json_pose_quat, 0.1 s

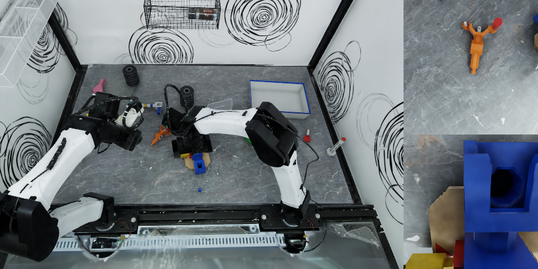R 244 25 38, 13 2 -99, 17 -98 0, 93. L 245 222 152, 43 -25 -87, -50 -86 -1, 50. Camera -196 20 860, 53 -4 -85, -3 -100 3
{"right": {"position": [0.244, 0.025, 0.038], "rotation": [0.005, -0.994, -0.087, -0.068], "gripper": 0.093}, "left": {"position": [0.245, 0.222, 0.152], "rotation": [0.064, 0.932, -0.253, 0.251], "gripper": 0.050}}

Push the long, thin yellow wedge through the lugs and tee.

{"right": {"position": [0.245, 0.024, 0.039], "gripper": 0.068}, "left": {"gripper": 0.051}}
